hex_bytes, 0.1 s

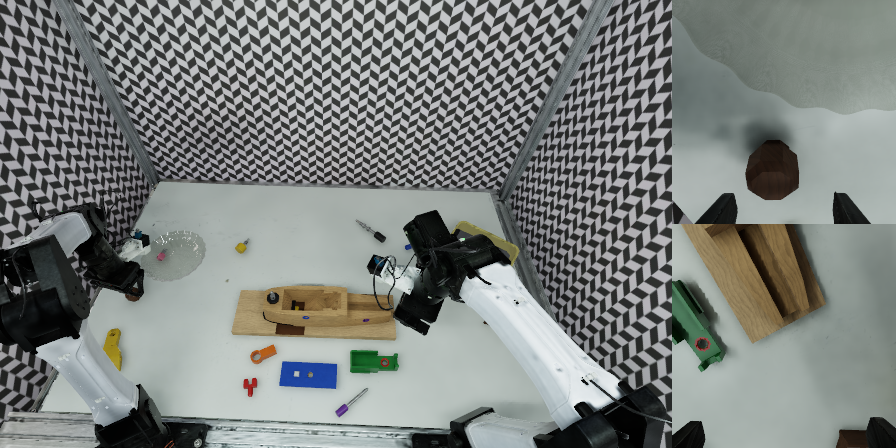R 163 641 342, -9 97 24, 47 -17 86, 91. L -501 767 437, 1 100 -2, 96 -2 -27, 55. Camera 817, 1 76 65, 100 -1 0

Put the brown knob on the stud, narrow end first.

80080080080080080007A7FF8038288008008006A0
